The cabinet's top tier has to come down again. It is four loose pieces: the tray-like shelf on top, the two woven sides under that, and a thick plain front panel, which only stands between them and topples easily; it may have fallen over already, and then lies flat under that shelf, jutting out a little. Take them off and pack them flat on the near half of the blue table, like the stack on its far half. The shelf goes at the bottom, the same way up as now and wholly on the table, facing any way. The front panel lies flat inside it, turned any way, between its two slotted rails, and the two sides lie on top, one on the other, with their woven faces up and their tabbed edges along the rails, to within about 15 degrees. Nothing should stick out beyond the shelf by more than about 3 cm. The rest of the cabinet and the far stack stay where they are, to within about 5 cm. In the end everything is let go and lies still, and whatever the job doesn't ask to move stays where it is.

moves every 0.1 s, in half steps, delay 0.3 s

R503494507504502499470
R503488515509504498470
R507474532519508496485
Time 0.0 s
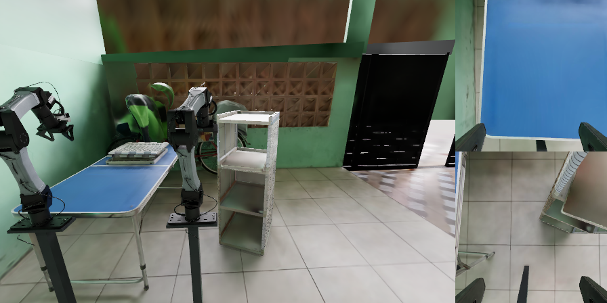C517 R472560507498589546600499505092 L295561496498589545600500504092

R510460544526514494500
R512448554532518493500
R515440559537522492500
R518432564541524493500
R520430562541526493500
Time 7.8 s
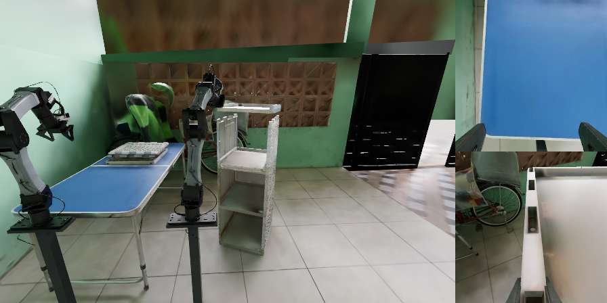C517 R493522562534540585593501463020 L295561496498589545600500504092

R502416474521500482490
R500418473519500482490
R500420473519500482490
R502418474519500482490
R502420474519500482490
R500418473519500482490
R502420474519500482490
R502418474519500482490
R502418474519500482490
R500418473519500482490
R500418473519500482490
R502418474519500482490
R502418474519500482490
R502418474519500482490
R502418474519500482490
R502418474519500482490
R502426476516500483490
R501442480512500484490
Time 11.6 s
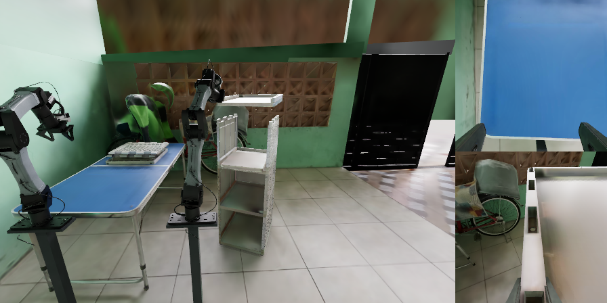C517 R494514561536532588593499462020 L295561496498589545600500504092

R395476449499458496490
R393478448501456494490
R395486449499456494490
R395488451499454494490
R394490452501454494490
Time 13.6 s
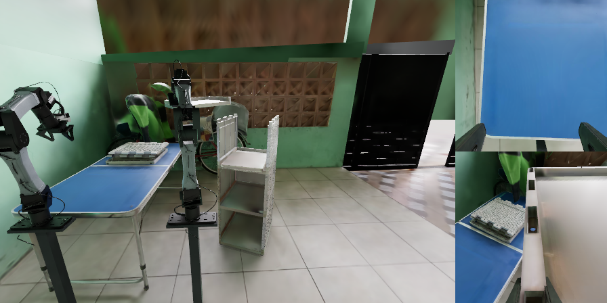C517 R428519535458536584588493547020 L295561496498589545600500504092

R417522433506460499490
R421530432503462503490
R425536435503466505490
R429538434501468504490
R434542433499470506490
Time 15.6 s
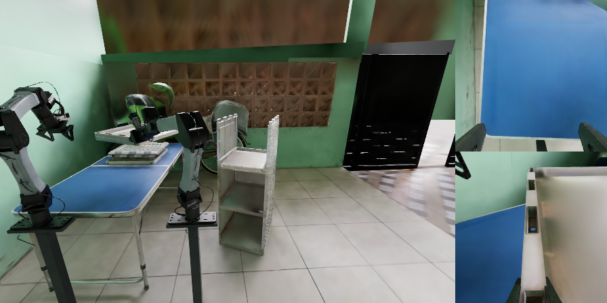C517 R377562502418536545547497588020 L295561496498589545600500504092

R454584450495484497490
R456590453493484494490
R458592451493484494490
R458588451495486497490
R460584450496486499490
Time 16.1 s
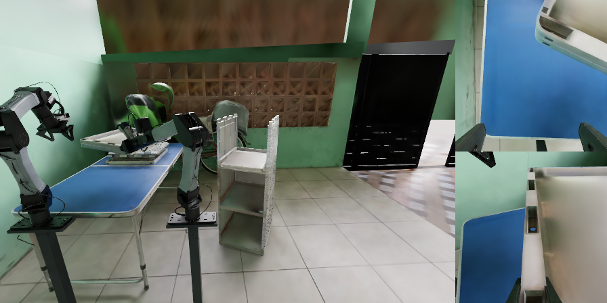C517 R367572493414534538539496592020 L295561496498589545600500504092

R462584452497486497490
R464588452495486495490
R466590453495488495490
R467592455495488495490
R469594456495488495490
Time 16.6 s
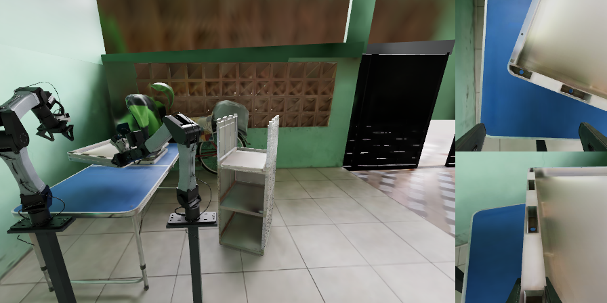C517 R358587486411534532532497595020 L295561496498589545600500504092

R471592458497490495490
R476590463497492495490
R482580471497492495490
R489570479497494497490
R494558482497496497490
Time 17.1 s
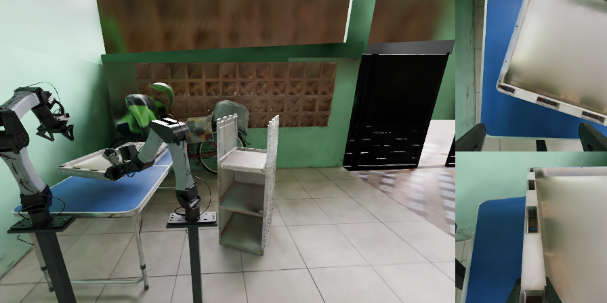C517 R350603481410535527527497596020 L295561496498589545600500504092

R496548481
R499540477497494497490
R499530477499494498490
R501526480499494498490
R500524482
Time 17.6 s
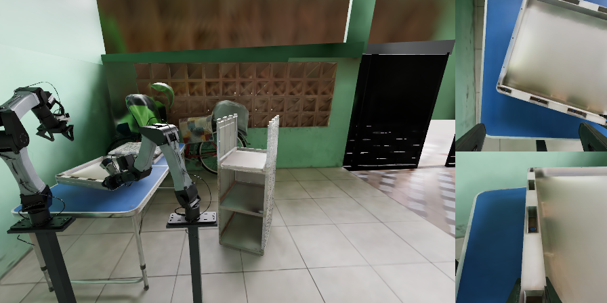C517 R347613480410536526527498596020 L295561496498589545600500504092

R498526481
R498528481
R498524481
R498516481
R500510484
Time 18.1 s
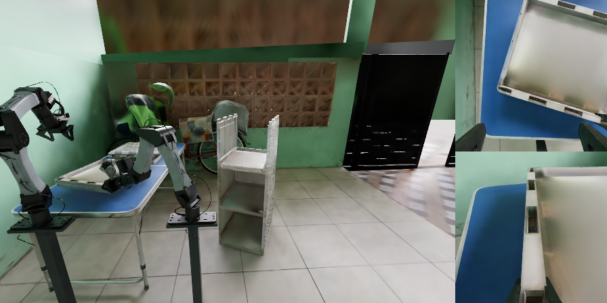C517 R346616480411536526527498596020 L295561496498589545600500504092

R500504484
R500502484
R500504484
R500504484
R500504484
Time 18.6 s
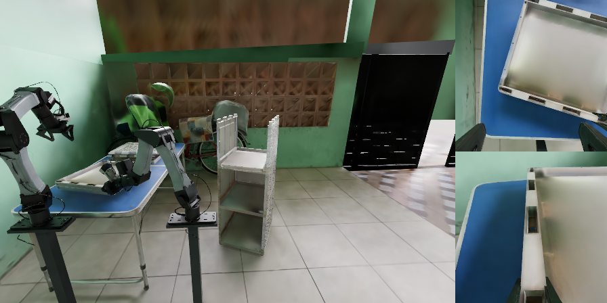C517 R346618479411537526527498596020 L295561496498589545600500504092

R500504484
R500504484
R502506484
R503508488
R506510491
R506510493
R506510493
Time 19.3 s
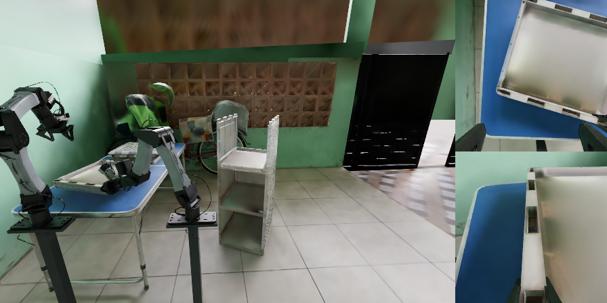C517 R345617478410536525526498597020 L295561496498589545600500504092

R506510493
R506510493
R506510493
R506510493
R503506495
R501502496
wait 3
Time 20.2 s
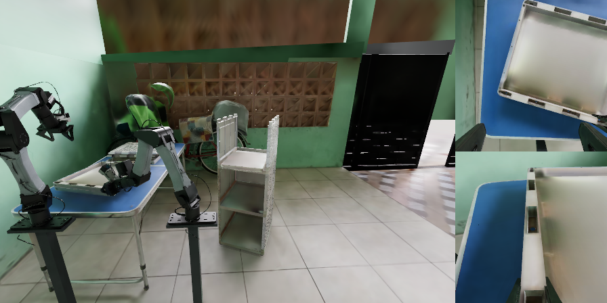C517 R346618478410537524525498597020 L295561496498589545600500504092

R506508501498500501490
R513518505
R519530508494502499490
R520538511491502496490
R520540513490502498490
R517538516492504498490
R511530513
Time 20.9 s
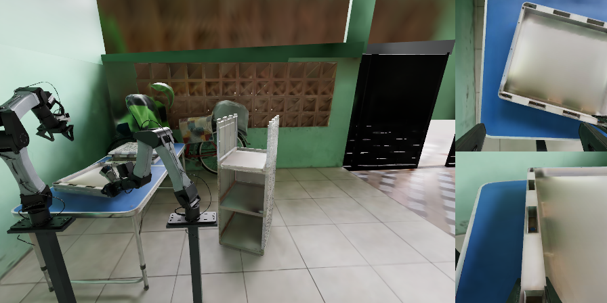C517 R348621477410537522524499597020 L295561496498589545600500504092

R508526510
R508522508496502499540
R509520506495502497540
R513530505492502492533
R516542502486504489505
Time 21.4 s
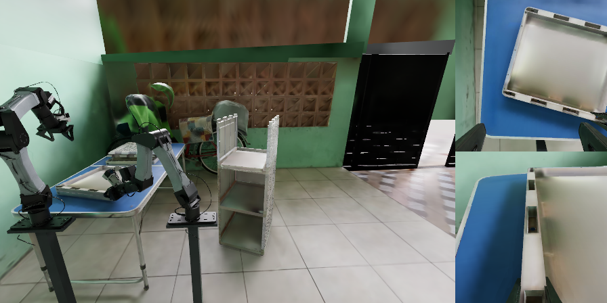C517 R348623478408532523524498597043 L295561496498589545600500504092

R516542502484504488500
R516542502484504488500
R516542502484504488500
R516542502484504488500
R518524500484504488500
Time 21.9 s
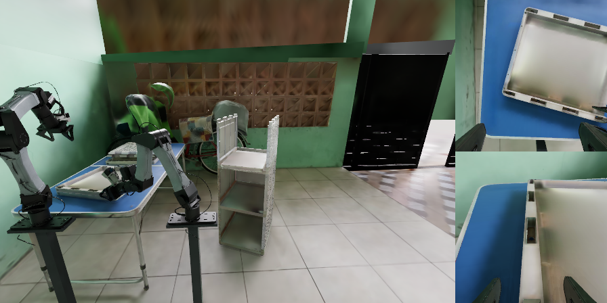C517 R348622478408531524524497597061 L295561496498589545600500504092

R522506501484504488500
R540456497485504492500
R555408494488506499500
R568408506486514505500
R572436519482522506500
R581486533471532501500
R584510544465540500500
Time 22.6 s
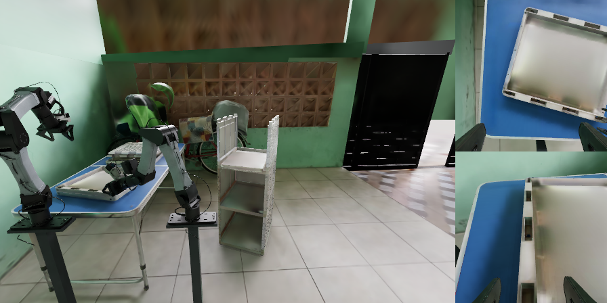C517 R355607479409531526527498596062 L295561496498589545600500504092

R584514555464546504500
R584514561464550506500
R586520561464552506500
R586522561465552508500
R586526561465554510500
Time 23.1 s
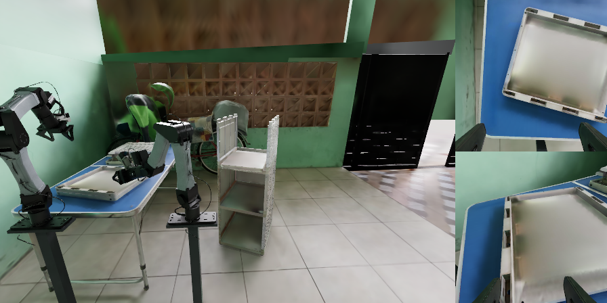C517 R367603488414530540545509589062 L295561496498589545600500504092

R588528562465554510500
R591528558467554511500
R593528557468554513500
R594530553470552514500
R597532550470552514500
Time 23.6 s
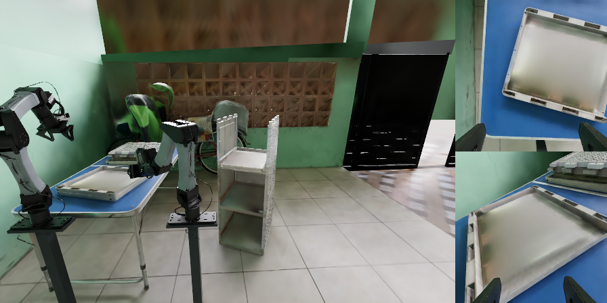C517 R381602500427531561568523570062 L295561496498589545600500504092

R598532546472552514500
R599530544474552516500
R600530540475552517500
R602532536475552517500
R604530531477552519500
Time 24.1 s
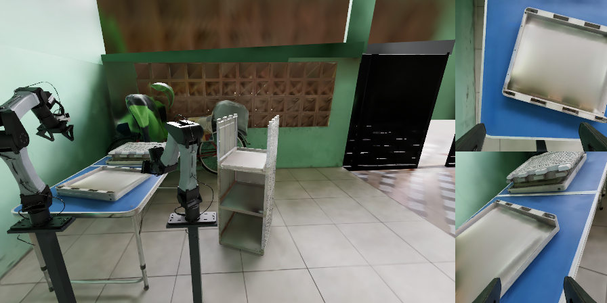C517 R398602513447531579583537541062 L295561496498589545600500504092

R606530529479552520500
R607530525481550520500
R608530521483550519500
R607530515485550519500
R606530513485548521500
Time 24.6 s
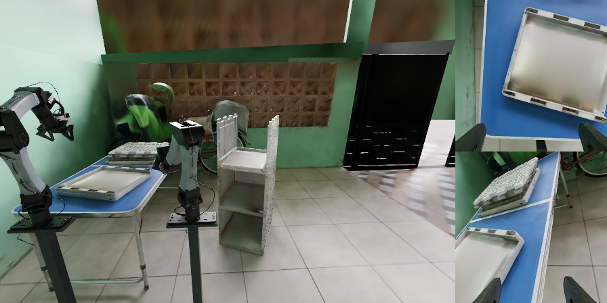C517 R414602521466532589586548516062 L295561496498589545600500504092

R609530509487548522500
R607528507489548522500
R607528500491548522500
R607526499493548523500
R608524495495548523500
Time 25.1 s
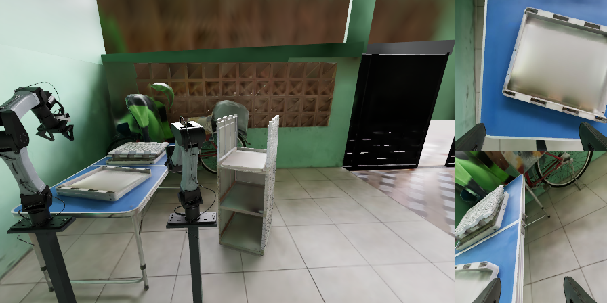C517 R433602526488531594582557492062 L295561496498589545600500504092

R607522492496548524500
R605520490500546525500
R604520485501546523500
R605522482501546523500
R604522479503546523500
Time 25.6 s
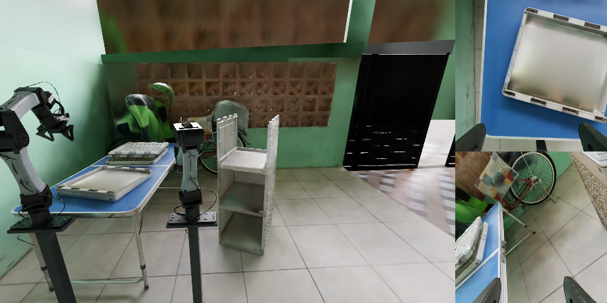C517 R452601528511529595569566472062 L295561496498589545600500504092

R602520475504546526500
R601522472504546526500
R600520470506546526500
R600518468509546525500
R599522464509546525500
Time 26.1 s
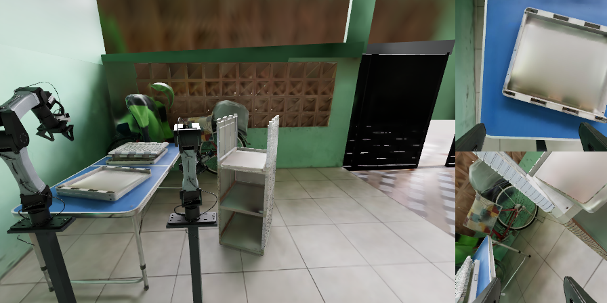C517 R471600527534526591552575459062 L295561496498589545600500504092

R597526461508546527500
R594530458508544527500
R594532458510542527500
R592536458514540528500
R588544457514540528500
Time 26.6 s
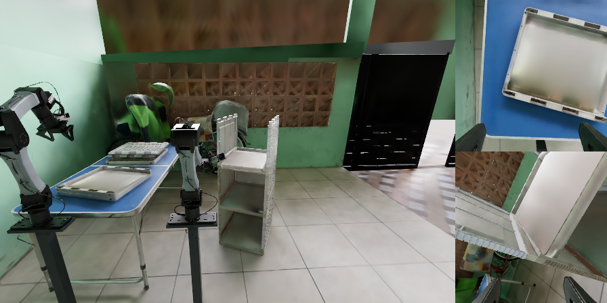C517 R491598523555522581530585456062 L295561496498589545600500504092

R583554460514534530500
R577556463514530530500
R554554470510520527500
R540554481512510526500
R532552487513506522500
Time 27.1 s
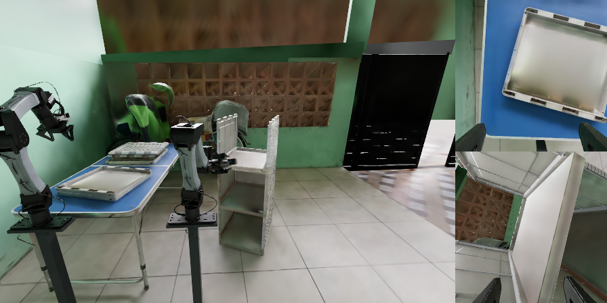C517 R511599517572518567509594466062 L295561496498589545600500504092

R527560488509504523500
R521562489505500522500
R517554490506500520500
R506550491500498516500
R504550493500498516500
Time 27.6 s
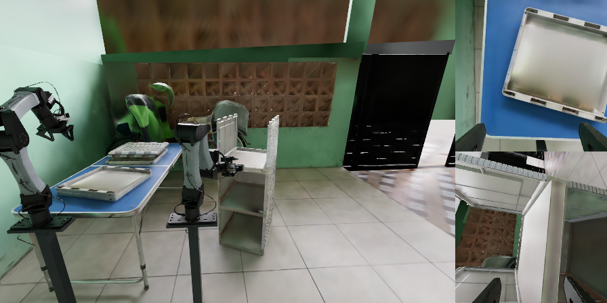C517 R519601516575514565502598478062 L295561496498589545600500504092

R505546495503496515500
R508552494502496517500
R507552496502496517500
R505548495502496517500
R501544496501496515500
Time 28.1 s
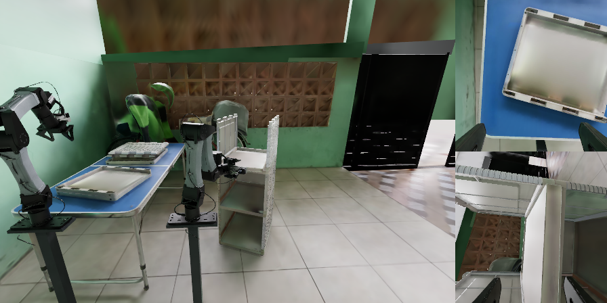C517 R522602517574511566500599483062 L295561496498589545600500504092

R497540495497496514500
R495540495495498513500
R496538493495498513500
R496538491495500513500
R496536491495500513500
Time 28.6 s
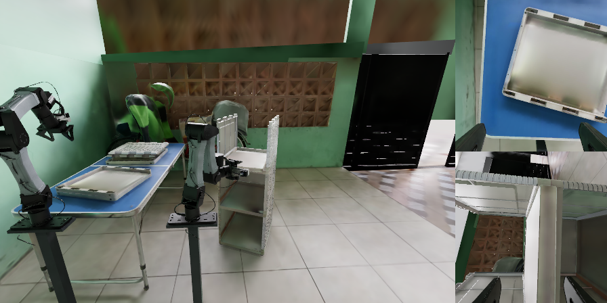C517 R523604517573510567499599487062 L295561496498589545600500504092

R498536491495500513500
R496536491495500513500
R496536491495500513500
R496536491495500513500
R496536491495500513500
R496536493495500513500
R498534491493500511500
R497524493496500507500
R499520496496500507500
R499520496497500505500
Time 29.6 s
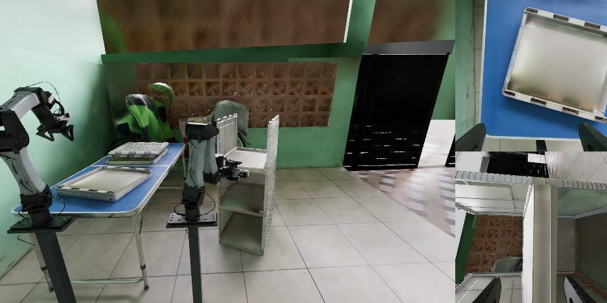C517 R522606517573512567496599486062 L295561496498589545600500504092

R499518496497500505500
R499516496
R499512496
R499512496
R499512496
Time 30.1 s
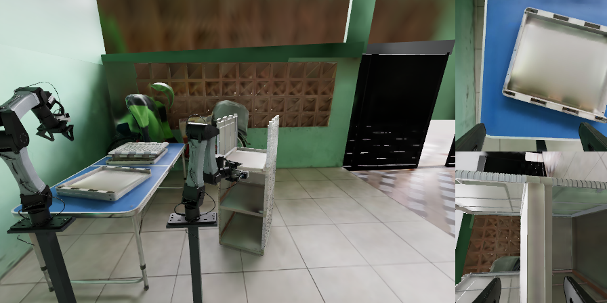C517 R522607517572513568495599486062 L295561496498589545600500504092

R499512496
R499512496
R499512496
R499512496
R499510496
R500506498
R500506498
R500506498
R505506514
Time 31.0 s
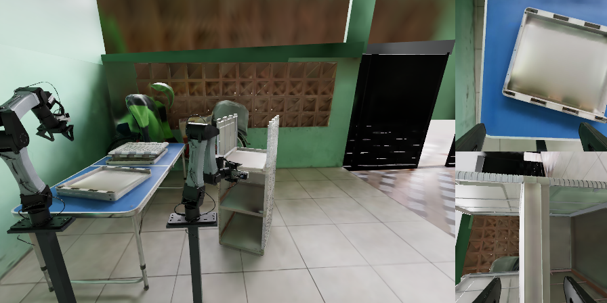C517 R522608516572515568494599485062 L295561496498589545600500504092

R508508527502500500500
R514506544
R518494556509500496500
R521484560512500495500
R517486559509500496500
R511486550507500496500
R508488537
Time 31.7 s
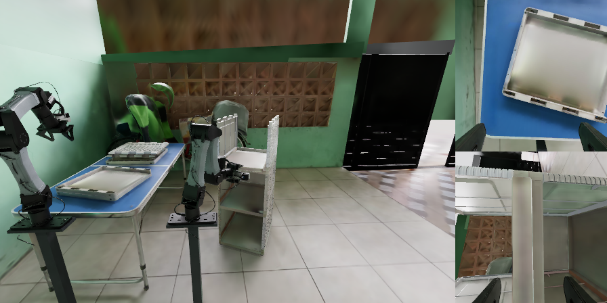C517 R525611522572516568493599485062 L295561496498589545600500504092

R505492522502502499460
R503492515502502499460
R501490513502502499460
R498502508498502500476
R500502508498502500476
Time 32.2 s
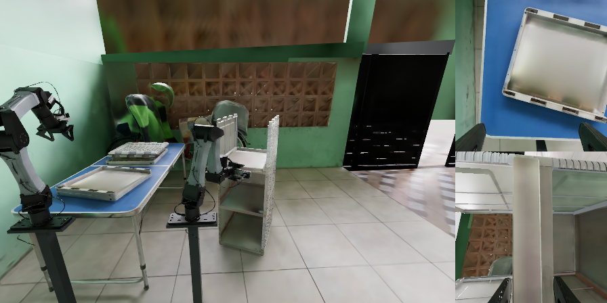C517 R527609528572512569494599489025 L295561496498589545600500504092

R500502508498502500477
R499486506500502498490
R499470506502502499490
R497430505507504496490
R495392505514506495490
R493360504518508492490
R492338506523512489490
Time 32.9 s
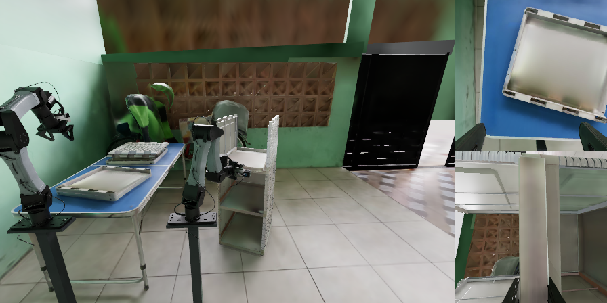C517 R526606528572514568493599487024 L295561496498589545600500504092

R496344507526512488490
R498348508528512486490
R501376504525510489490
R501402504521508490490
R501422504518506492490
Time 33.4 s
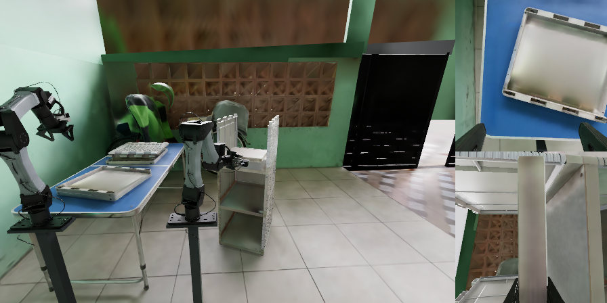C517 R524590529574511567494599490023 L295561496498589545600500504092

R501430506518506492490
R501432506518504492490
R501430506518504492490
R501430506518504492490
R501430506518504492490
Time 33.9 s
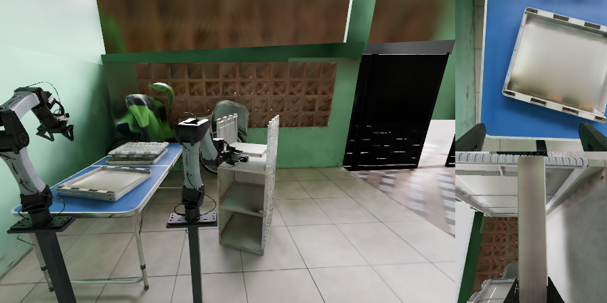C517 R524587528575510565495599491023 L295561496498589545600500504092

R501430506518502492490
R500430508518502492490
R500430508518502492490
R500430508518502492490
R500430508518502492490
R500430508518502492490
R499440506516502493490
R500462502509502496490
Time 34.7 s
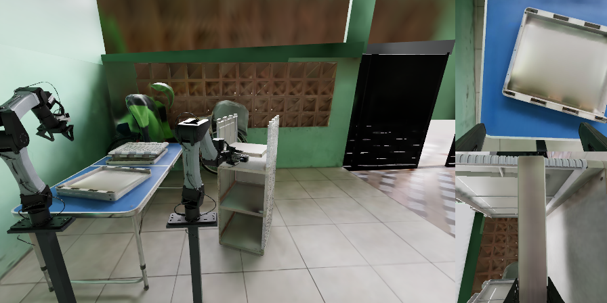C517 R524586528576509565495600492023 L295561496498589545600500504092

R500486500
R500496498
hold
hold
hold
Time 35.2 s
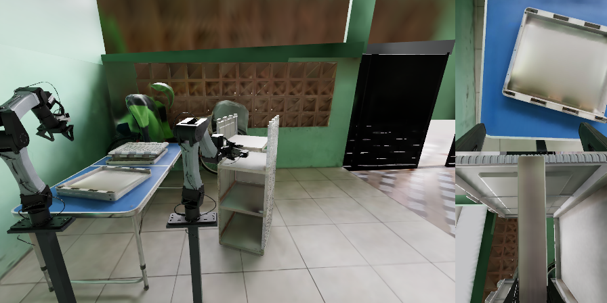C517 R524579529577503564498600499023 L295561496498589545600500504092

R499480498
R497464495502500499490
R495422488507498497490
R493386484509498496490
R492362482514498495490
R492352482516496493490
R492362482514496495490
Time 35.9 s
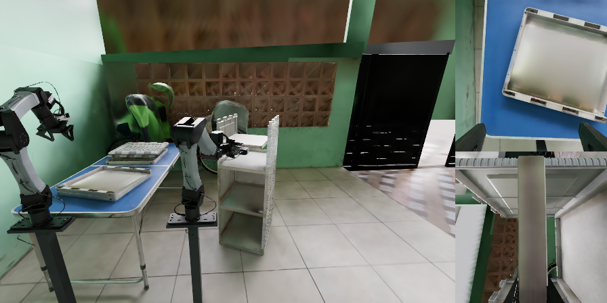C517 R524571527577504564497600497023 L295561496498589545600500504092

R492372484509494496490
R484374488507490496490
R473374492505484497490
R443386499503478497490
R418400507502474499490
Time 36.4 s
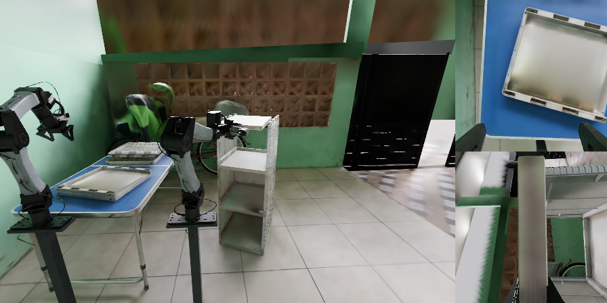C517 R522542523576497565500600504023 L295561496498589545600500504092

R404432516500470498490
R410462518496472499490
R416482515494474499490
R416492517492472498490
R417494513494472499490
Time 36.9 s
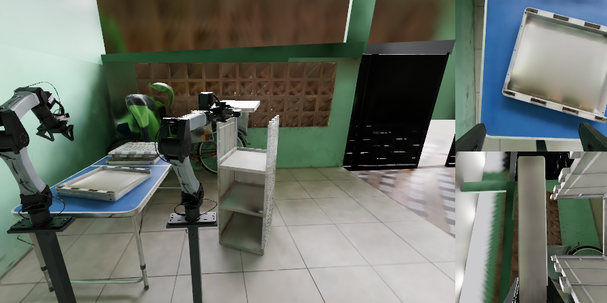C517 R506522522565496576499600506023 L295561496498589545600500504092

R417494511495474497490
R415496511497472497490
R413500512497472497490
R415504511495472497490
R415512511495472497490
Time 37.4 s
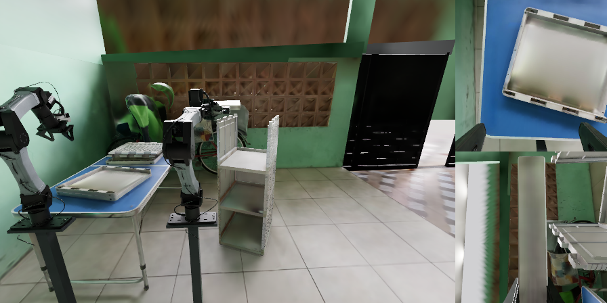C517 R487521524548499588499600502023 L295561496498589545600500504092

R415516511495470495490
R415520511497470495490
R413532512495470497490
R410546518493468496490
R409558520489468495490
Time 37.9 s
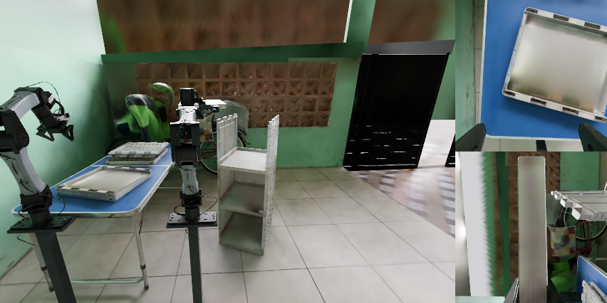C517 R470519525529497596499600503023 L295561496498589545600500504092

R407564519489470495490
R406566517491468496490
R408570517491470496490
R410576516489470495490
R408578515489470495490
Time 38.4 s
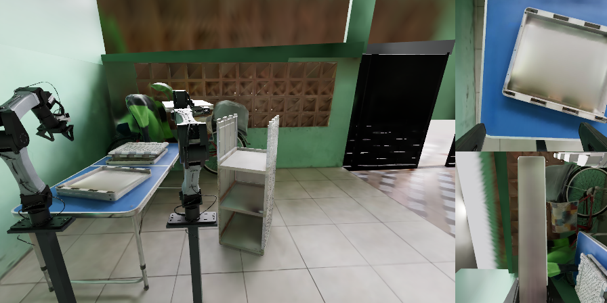C517 R452523525509497599499600504023 L295561496498589545600500504092

R406582517489470495490
R404586516487470495490
R404592516485470494490
R404590514487470495490
R405590511489470495490
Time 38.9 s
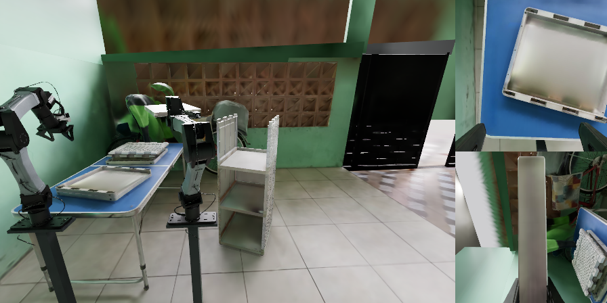C517 R435530524490497599498600503023 L295561496498589545600500504092

R404592508489470495490
R406594507487470495490
R406596505487470493490
R407598503487470493490
R407596501487470493490
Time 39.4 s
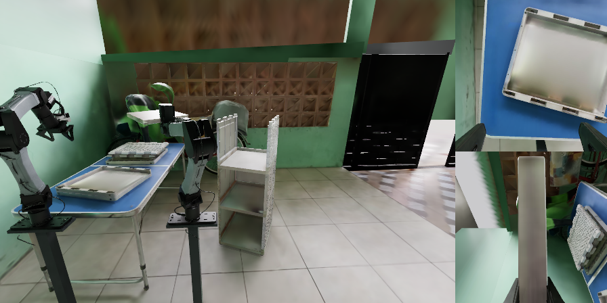C517 R420538525475497597498600502023 L295561496498589545600500504092

R408600499487470493490
R408600497487470493490
R411600495486472490490
R411602493486472490490
R414602492486472490490
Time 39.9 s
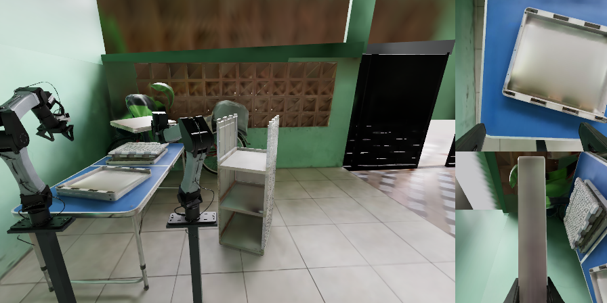C517 R404548524459498591499600502023 L295561496498589545600500504092

R416604491486472489490
R416606489487472487490
R417608487487472485490
R419606485485474484490
R421606486488474483490
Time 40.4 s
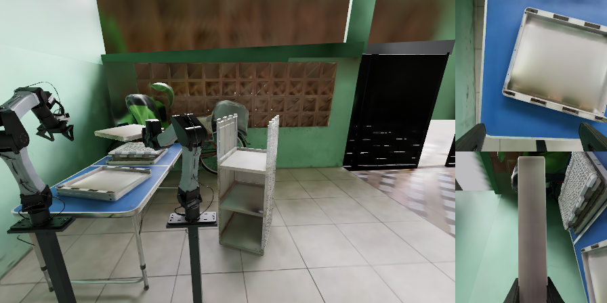C517 R386560523445502583502600498023 L295561496498589545600500504092

R423598486490476483490
R423588488492476482490
R425584488492478482490
R426574491496478483490
R428576491496480483490
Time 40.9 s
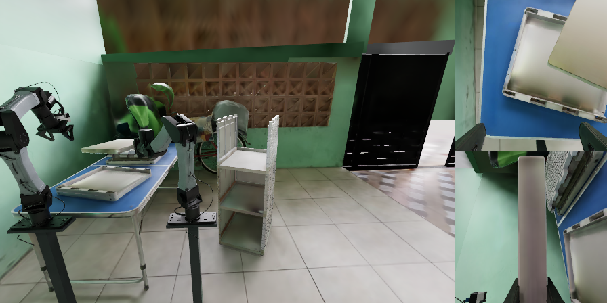C517 R374576521436514575512599492023 L295561496498589545600500504092

R436578491497484485490
R447574492499486487490
R458566494498490489490
R466558498498492491490
R472548497499492494490
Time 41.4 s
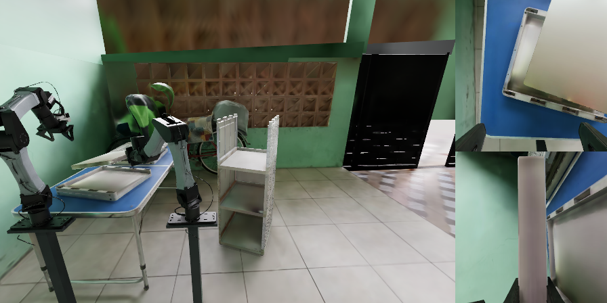C517 R362588519430521568521597491023 L295561496498589545600500504092

R476544498499494494490
R480538497499494494490
R480538497499494494490
R482536498499496496490
R482538498499496496490
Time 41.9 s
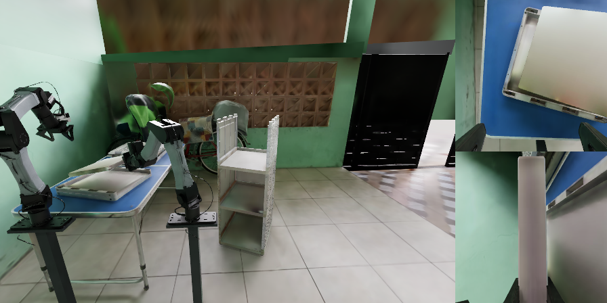C517 R358594519429523567524597491023 L295561496498589545600500504092

R484542498497496495490
R486542499
R488536499
R490530500
R492524500
